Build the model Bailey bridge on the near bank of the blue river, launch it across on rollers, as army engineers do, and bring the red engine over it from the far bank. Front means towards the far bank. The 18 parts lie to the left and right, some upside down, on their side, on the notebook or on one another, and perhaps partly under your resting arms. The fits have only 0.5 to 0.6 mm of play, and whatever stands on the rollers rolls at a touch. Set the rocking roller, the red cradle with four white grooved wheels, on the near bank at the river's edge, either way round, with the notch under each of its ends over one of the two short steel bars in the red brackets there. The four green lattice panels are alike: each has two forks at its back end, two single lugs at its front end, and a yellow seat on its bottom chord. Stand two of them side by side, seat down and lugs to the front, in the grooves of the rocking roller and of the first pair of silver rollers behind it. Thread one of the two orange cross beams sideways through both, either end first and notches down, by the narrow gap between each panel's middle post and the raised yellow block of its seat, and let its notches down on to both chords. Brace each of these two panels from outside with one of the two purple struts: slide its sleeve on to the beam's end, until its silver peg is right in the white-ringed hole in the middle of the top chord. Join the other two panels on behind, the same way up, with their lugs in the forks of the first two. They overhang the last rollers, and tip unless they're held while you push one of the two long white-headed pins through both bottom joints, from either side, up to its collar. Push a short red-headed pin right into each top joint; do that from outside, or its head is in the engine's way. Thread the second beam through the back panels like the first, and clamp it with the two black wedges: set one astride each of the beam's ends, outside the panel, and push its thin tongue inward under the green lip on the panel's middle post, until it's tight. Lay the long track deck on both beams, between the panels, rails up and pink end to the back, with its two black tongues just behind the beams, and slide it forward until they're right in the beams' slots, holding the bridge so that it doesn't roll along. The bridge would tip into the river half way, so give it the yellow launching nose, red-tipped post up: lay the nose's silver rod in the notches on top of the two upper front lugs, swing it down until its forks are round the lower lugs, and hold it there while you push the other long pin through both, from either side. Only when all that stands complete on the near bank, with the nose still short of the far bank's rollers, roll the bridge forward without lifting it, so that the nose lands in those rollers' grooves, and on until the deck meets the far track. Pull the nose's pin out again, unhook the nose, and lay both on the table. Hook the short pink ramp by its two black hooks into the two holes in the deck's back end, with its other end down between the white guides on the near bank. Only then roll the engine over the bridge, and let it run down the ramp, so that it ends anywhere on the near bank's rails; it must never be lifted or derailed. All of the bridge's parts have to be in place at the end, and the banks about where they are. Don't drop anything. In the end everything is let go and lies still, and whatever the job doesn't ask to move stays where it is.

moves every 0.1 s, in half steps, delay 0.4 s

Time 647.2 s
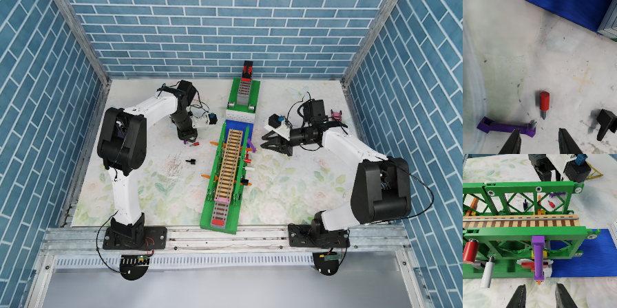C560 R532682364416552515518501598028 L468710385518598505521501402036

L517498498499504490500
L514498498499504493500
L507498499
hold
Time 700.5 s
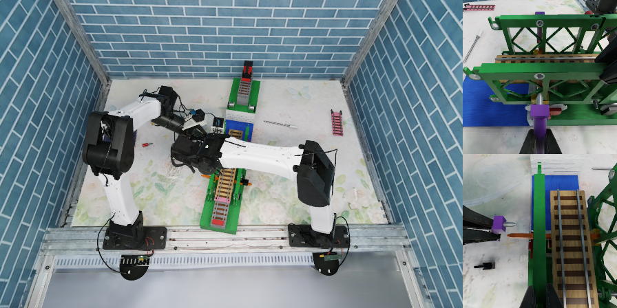C560 R495683356511576564598500483011 L485690372586549485482501402009

hold
hold
hold
hold
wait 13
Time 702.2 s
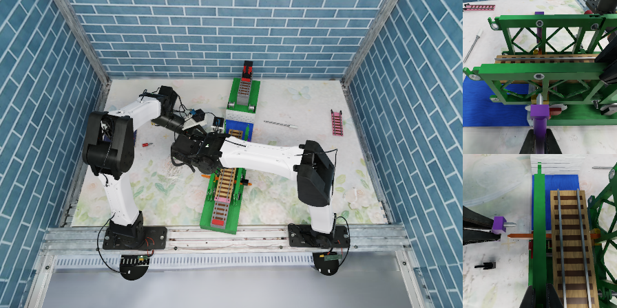C560 R495683356511576564598500483011 L485690372586549485482501402009

L507500502
L513498502
L514498501
L515500502
L515500502
L514500501
L513498502
L508496503
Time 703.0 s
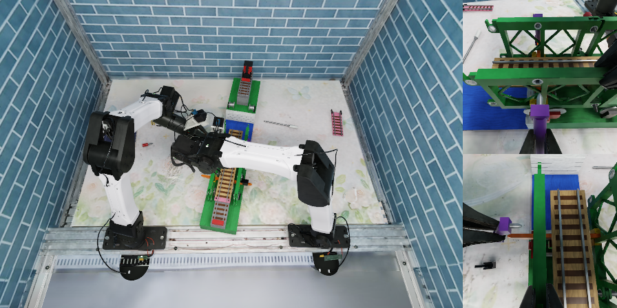C560 R495683356511576564598500483011 L487690371586549484482500402009

L505496506
L502498506
L501498504
L501498504
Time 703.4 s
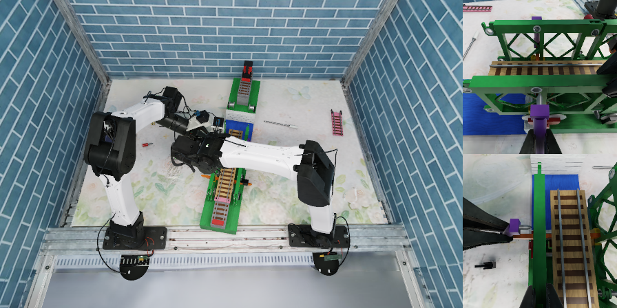C560 R495683356511576564598500483011 L489690371586549484482500402009

L501498504
hold
hold
hold
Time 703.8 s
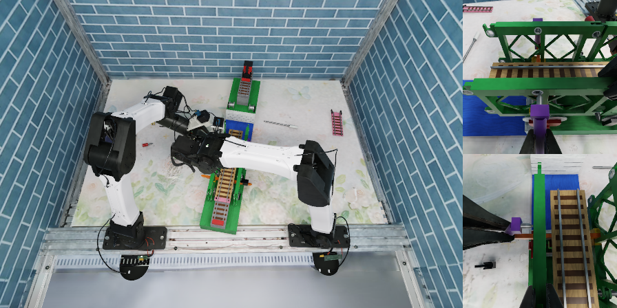C560 R495683356511576564598500483011 L489690371586549484482500402009

hold
hold
L501502502
hold
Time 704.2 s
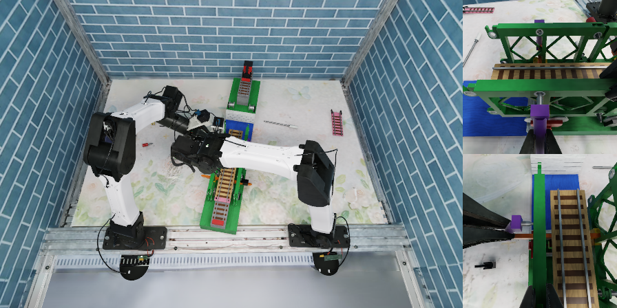C560 R495683356511576564598500483011 L489690371586549485482500402009

L504502502
L506502500
L506502500
L506502500
L506500500
L504500499
hold
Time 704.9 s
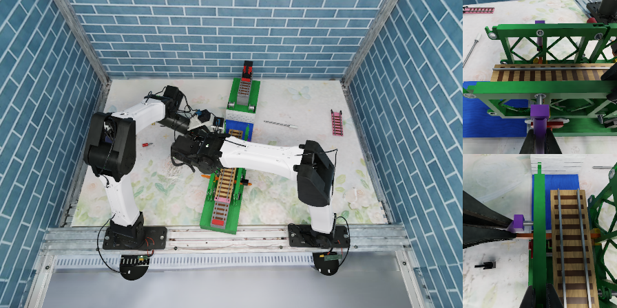C560 R495683356511576564598500483011 L490690371586549485482500402009

hold
hold
hold
L501500502
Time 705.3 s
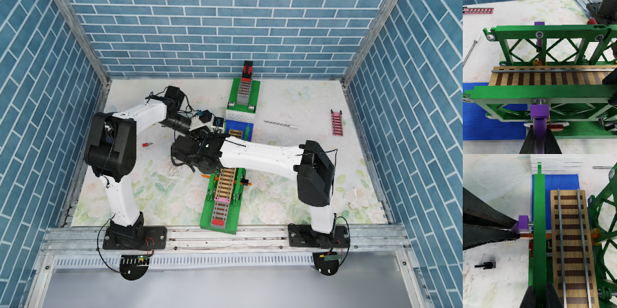C560 R495683356511576564598500483011 L491690371586549485482501402009

L504502502
L507502502
L508502501
L510502499
L507502499
L504502499
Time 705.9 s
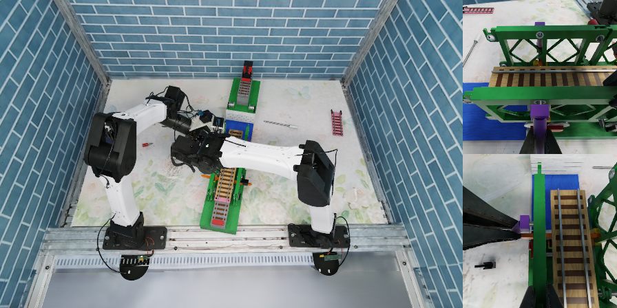C560 R495683356511576564598500483011 L491690371586549485482501402009

L504502499
L506502498
L504502499
L504502499
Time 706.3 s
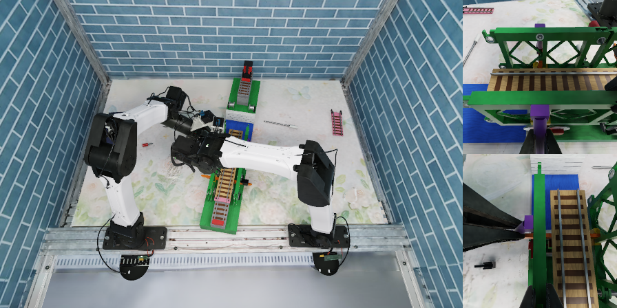C560 R495683356511576564598500483011 L492690371586549485483500402009

L504502499
L504502499
L503502497
L503502497
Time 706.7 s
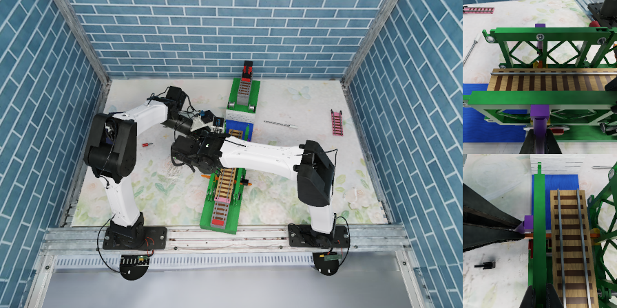C560 R495683356511576564598500482011 L492690371586549485483500401009

L503502497
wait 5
L500500500
L497500503500498500492
L497500503500498500520
L497500503500498500520
L495500504500498500516
L487500509
L485500510
L487500509
L490498506
L494498502
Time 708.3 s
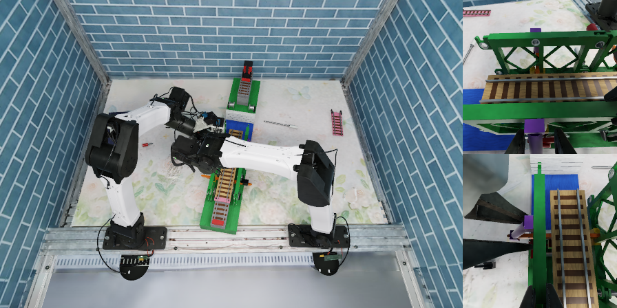C560 R495683356511576564598500482011 L494690370586549484481501402028

R501500502500500500517
R501500502500500500517
R500500500500500500515
hold
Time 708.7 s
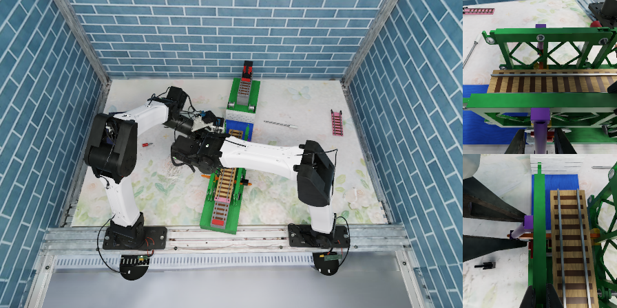C560 R495683356511576564598500482011 L493690371586549486483501401028

hold
hold
L497500497
L496500495497502500500
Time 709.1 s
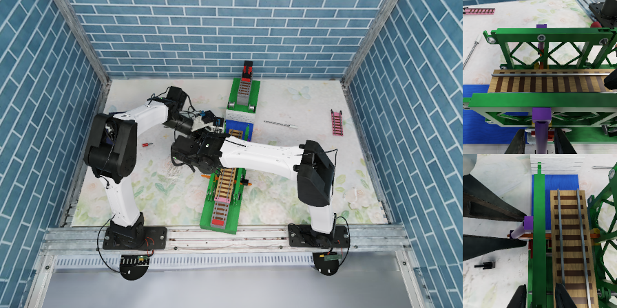C560 R495683356511576564598500483027 L493690371586549486483501401028

L489494496
L483490496496502501500
R503500497 L467478502
R503500495 L456466507
R505494493499500498500 L438464514504498502509
R505490490 L428468515505496503509
R505476488 L421482510505492506505
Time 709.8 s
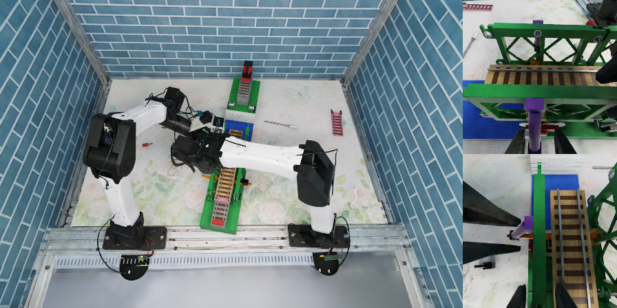C560 R495683356511576564598500483028 L490690370585550485484497401028

R505464482497502497500 L419492507508490509500
R506462479 L429500504508492509500
R507458475493498495500 L428512502505492509500
R510464472491494492500 L423522501501492510500
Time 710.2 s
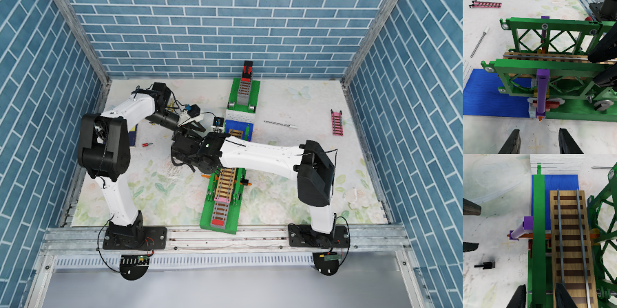C560 R495683356511576564598500483028 L479686373585551489488498401036

R511458470488492492500 L418528500499490511500
R509474474489494494500 L443522499499494508500
R512478474483488493500 L446526496498496507500
R514484477478484493500 L441530499498494507500
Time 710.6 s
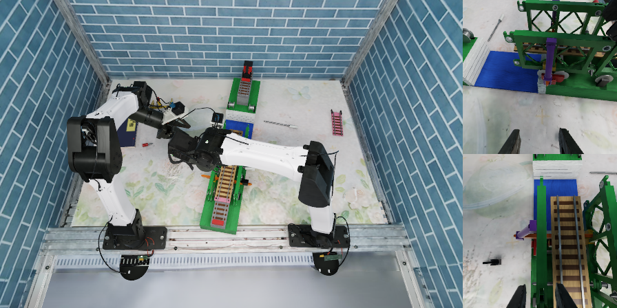C560 R494676355510577563599501483028 L466685376584555498496502400036

R516476478473478494500 L426536501497492508500
R512478484479482497500 L442534500495494507500
R517482486479480497500 L443540499494494505500
R518490487477476498500 L440546502492494507500
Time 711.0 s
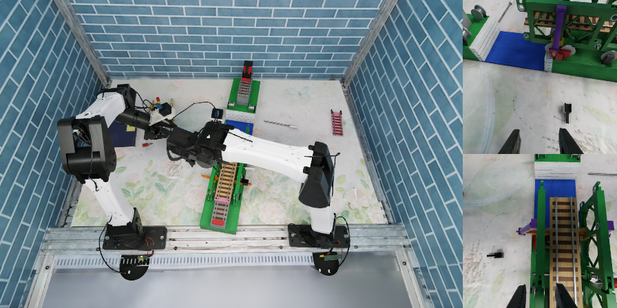C560 R494671352509579560599499486028 L455687377581558504503503400036

R518492487476472500500 L429552504492492507500
R514494488482478500500 L443544502491494505500
R517502486482476500500 L444544506494494505500
R517512483480472499500 L441544509495494507500
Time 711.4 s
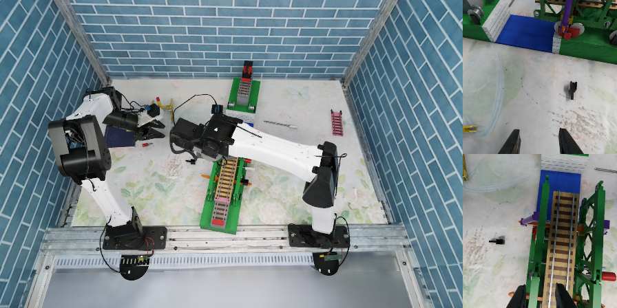C560 R495667351503584554600499496028 L444689378578561511509506401036

R521516484479468500500 L430550514497492508500
R512512489483474502500 L442542513497494505500
R511510488484468506500 L444546515495492507500
R514512488484462509500 L442550516495490507500
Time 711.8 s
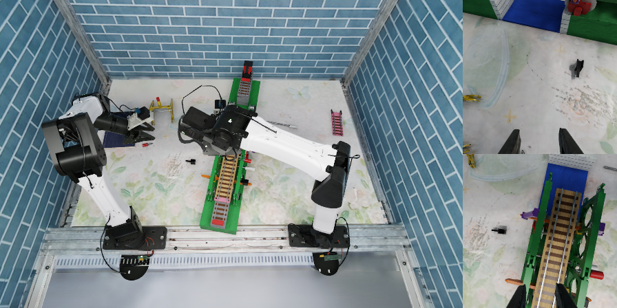C560 R498663350497588547600500506028 L434695379575564515516504401036

R514516488485466508500 L449546515495492507500
R515510490488460513500 L452550515495490507500
R511512488489452518500 L459552514495492507500
R518520487490446519500 L475546511495494504500
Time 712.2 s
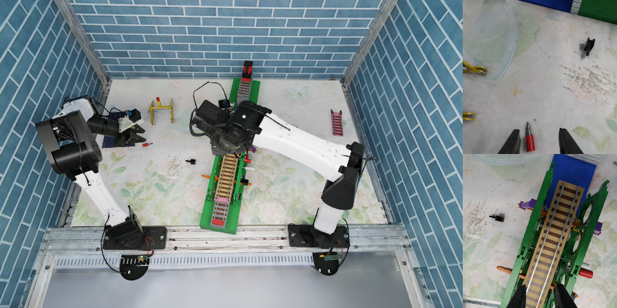C560 R502664349491591540598502518028 L424699380572567519522504403036

R516516491494444524500 L484544506493494501500
R509516489500440527500 L494534502493496498500
R506516489504438529500 L500530500492498497500
R502516490509438529500 L503528497492498497500
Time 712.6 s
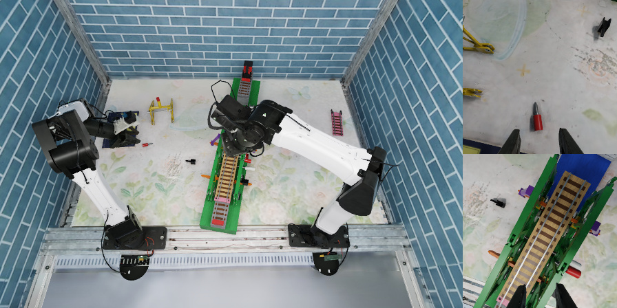C560 R508665348480593532594508534028 L417704381568570522527505404036

R501514492514438531500 L502528496490500495500
R499514493516440531500 L503526495490500495500
R498512494520440533500 L503526495490500495500
R495512494523442533500 L503518497493500498500
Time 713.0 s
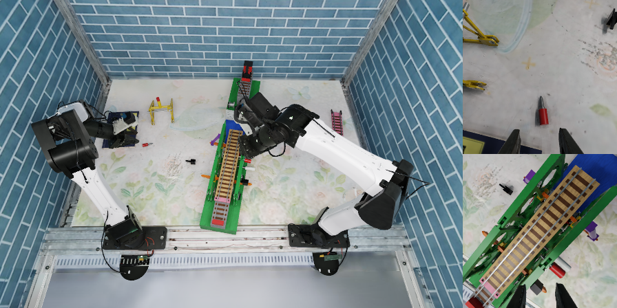C560 R516668348465590525583517554028 L415706382567570524529506404036

R495512494527442534500 L502508499
R492510494530444535500
R490508495533446535500
R486506496536446535500
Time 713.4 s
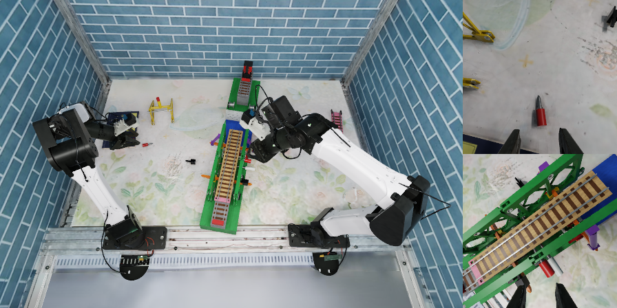C560 R521671347450584521566521572028 L416709382568570522529503404036

R485504495537450534500
R482500495529460527500
R479498494527464524500
R478498496527466524500
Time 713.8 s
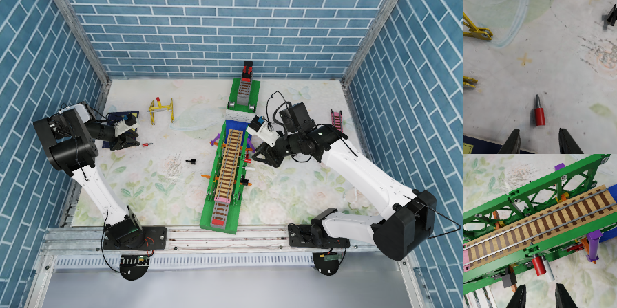C560 R524674347437575519547517587028 L415709382568570522529502404036

R482504495523470523500
R484506490517476520500
R485504489514478517500
R486500491509484513500
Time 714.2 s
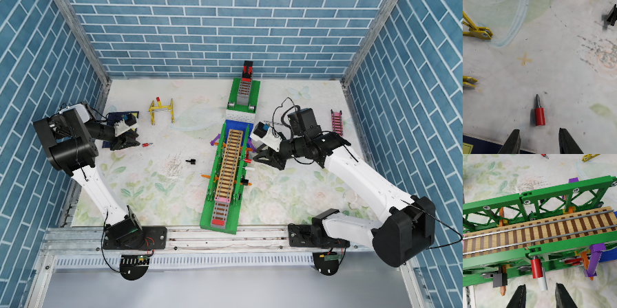C560 R524676347427566519531508595028 L415709382568570522529501404036

R488500492505488512500
R488500492501490510500
R489500491498490510500
R491502489497492508500
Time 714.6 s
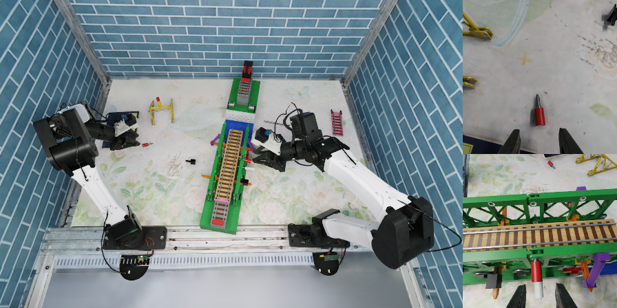C560 R524677347422561518523501597028 L415709382568570522529502404036

R491502489497492508500
R492504491495494507500
R495502494497496505500
hold
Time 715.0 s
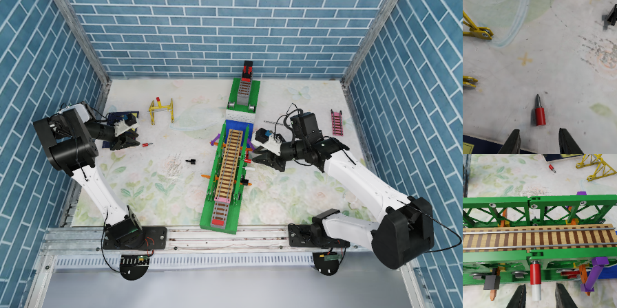C560 R523677347421559518521498598028 L415709382568570522529502404036

hold
R500504500
R501506502
R501504502
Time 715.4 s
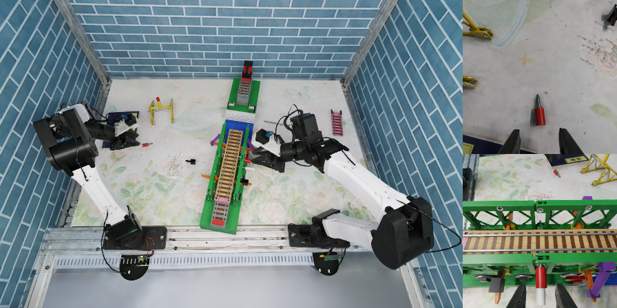C560 R522677346419556515518500598028 L415709382568570522529502404036

R501504502
hold
hold
R493510504 L501506507503494500500
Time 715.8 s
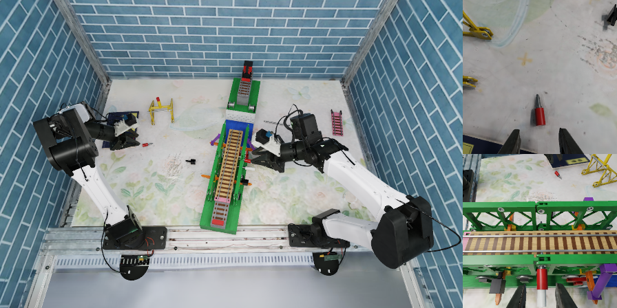C560 R522677346418556514518500598028 L415709382568570522529501404036

R484520509503500500500 L503512516506488500500
R481530509 L508526515506482498500
R481530509 L514530509505480496500
R485518508 L512516514507484496500
R488510508502502499500 L513506518511490498500
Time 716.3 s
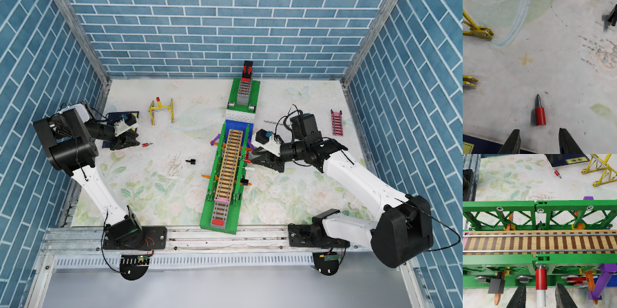C560 R522678347418556515518500598028 L415710382567571522530501405036

R491508505 L513498521513494499500
R491510502 L515500514511496498500
R493508501 L516498512510498496500
R496506501 L513498512510498496500
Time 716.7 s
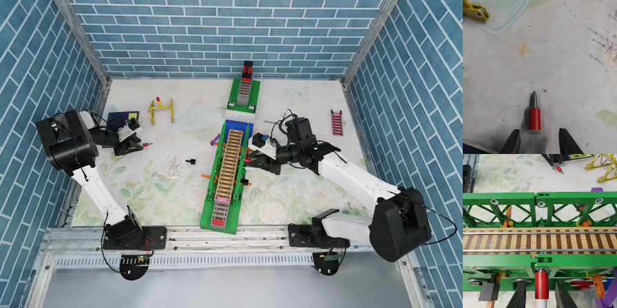C560 R520683347418556514517501599028 L416717381566571525538497408036

R497502503 L513496512510500496500
R497502503 L515500508507500496500
L515502508507500496500
L517502504506500495500
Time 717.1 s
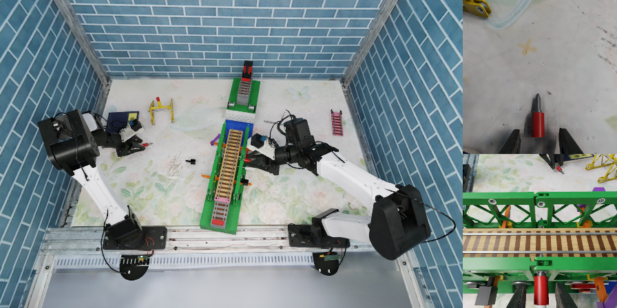C560 R519684347418556514517501599028 L417719382565571527540498409036

L515502502506500495500
L514500504506502495500
L513498502506502495500
L513496502506502495500
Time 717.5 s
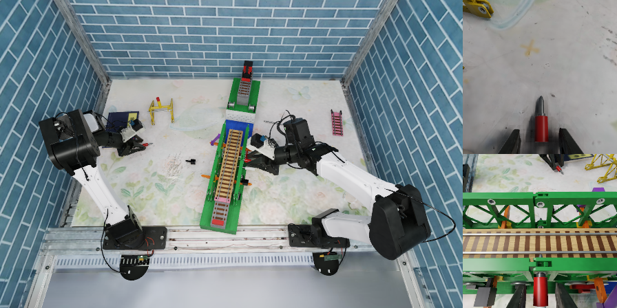C560 R519684347418556514517501599028 L418720383564571528541499409036

L513496502506502495500
L514496504506502495500
L511496504505502496500
L507496502
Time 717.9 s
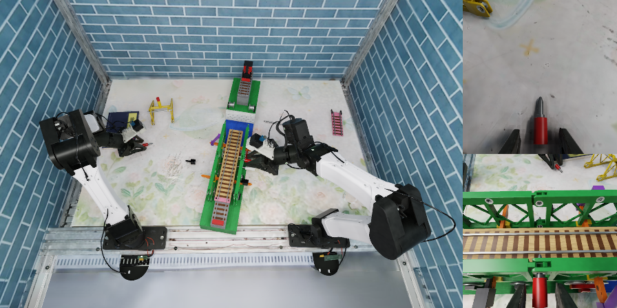C560 R519684347419557515518501598028 L418720383564571528541499409036

L503498503
hold
hold
hold
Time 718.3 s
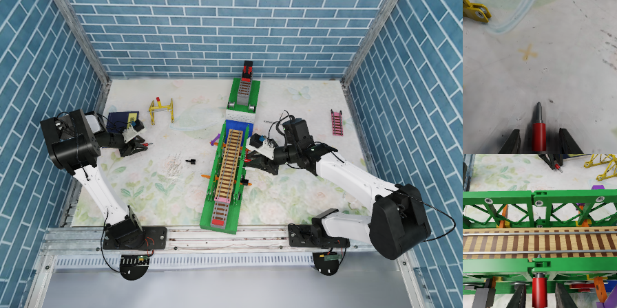C560 R519684347419557515518501598028 L419720383566570529540500408036

hold
R500498500500500500472 L499500498500500500464
R500498500500500500472 L499500498500500500464
R500498500500500500490 L499500498500500500485
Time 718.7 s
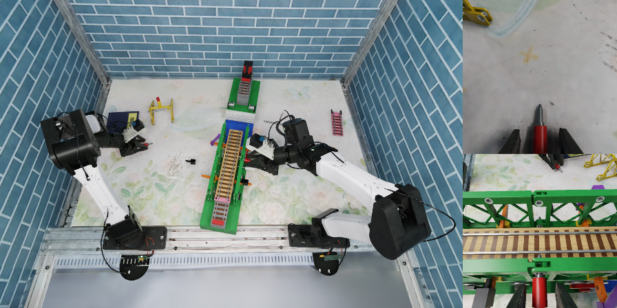C560 R519684347419557515518501598028 L420720383566569530540501408036

R500498500500500500490 L499500498500500500490
R500498500500500500490 L499500498500500500490
L499500498500500500490
hold
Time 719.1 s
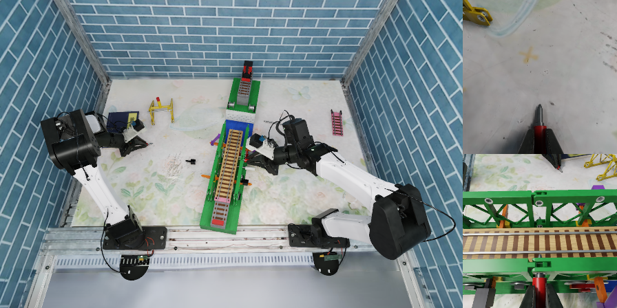C560 R519684347419557515518501598011 L420720383566569530540501408011

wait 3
L498490494497500500490
L495480488496500498490
L494458487
L491436489499502498490
L502416493503508497490
L513404494509514498490
L545406479509520495490
L569410466506526492490
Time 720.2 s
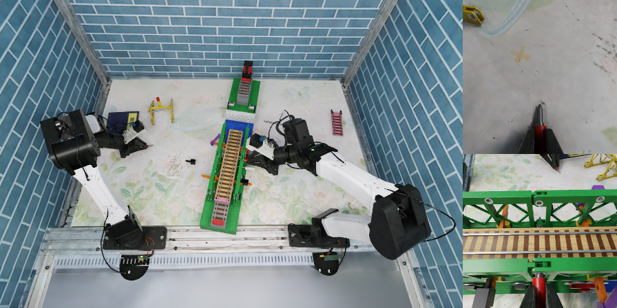C560 R519684347419557515518501598011 L420719381568569526539496408011

L586418462506526492490
L589430459503526492490
L581442459501522492490
L576448460501520492490
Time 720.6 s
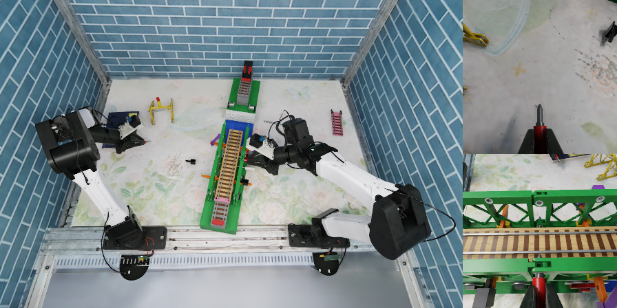C560 R519684347419557514518501598011 L422708379570567524534499406011

L578450458501518492490
L576450460501518492490
L578450461503518492490
L578452464503518492490
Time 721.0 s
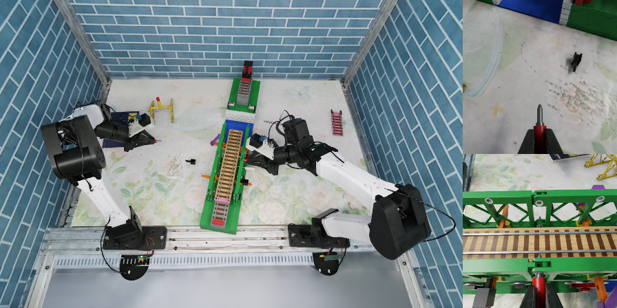C560 R519684347419557514518501598011 L435699374575564515520500402011

L576456465502516493490
L579458466501516492490
L578458464499514493490
L576462465498514491490
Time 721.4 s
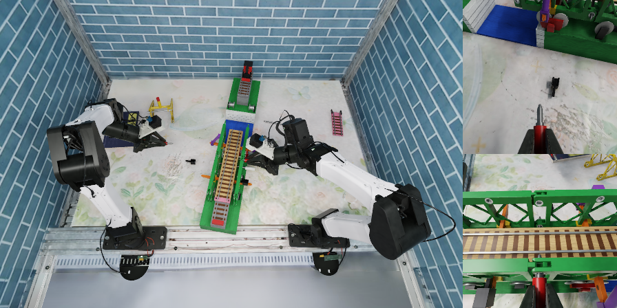C560 R519684347419557514518501598011 L448694368578562507508501400011

L576462468499514493490
L573466471501514492490
L560472477500512494490
L551476482500510494490
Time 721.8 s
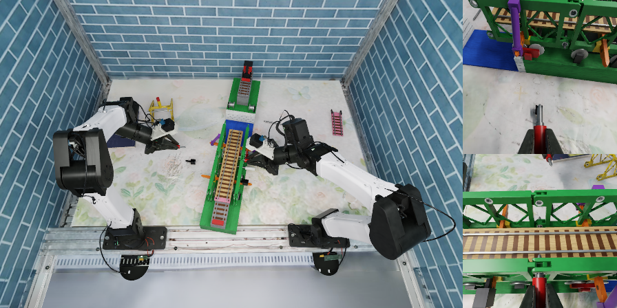C560 R519684347419557514518501598011 L460689362580559498497501400011

L543478489500508494490
L537478494503506495490
L534480497503504495490
L530482501505502496490
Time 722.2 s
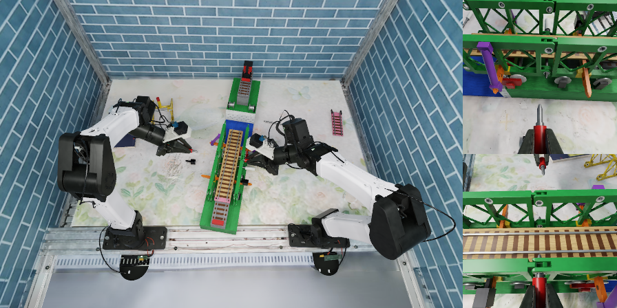C560 R519684347419557514518501598011 L471686357581557489487500401011

L527484503505502496490
L524486503
L523486502
L520486501
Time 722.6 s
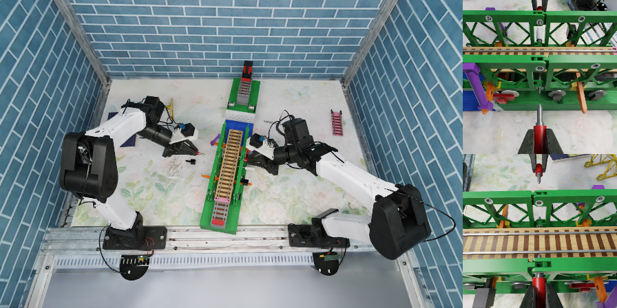C560 R519684347419557514518501598011 L477686355581556485482499402011

L518486500
L517482498
L513482499
L510482502
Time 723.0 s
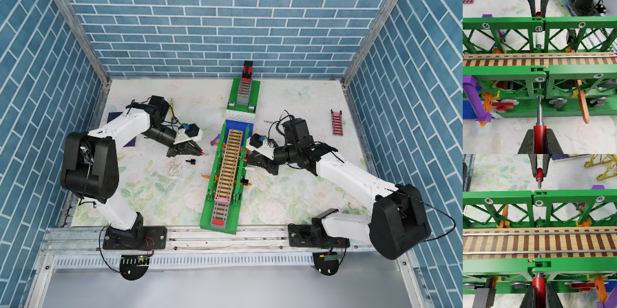C560 R519684347419557514518501598011 L480686354581556484481499402011

L505484503
L505484503
L505484503
L504484502
